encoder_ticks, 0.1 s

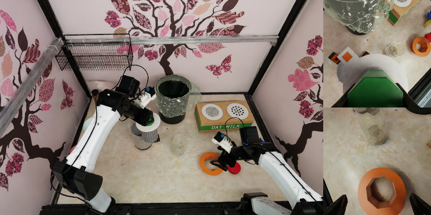R joints 2 62 39 -46 -36 -42, 220 -198 132, 28 60 -75, 80 -58 -15, 91. L joints -21 93 106 -75 17 14, 324 123 303, 32 -42 -85, -66 -74 12, 56. Camera -132 62 905, 65 0 -76, -2 -100 -1
2066,2752,2494,1526,1641,1567,91,1804,3105,3254,1195,2239,2206,56

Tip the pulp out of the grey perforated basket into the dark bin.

2088,2736,2464,1639,1563,1619,91,1767,3033,3183,1287,2326,2173,15
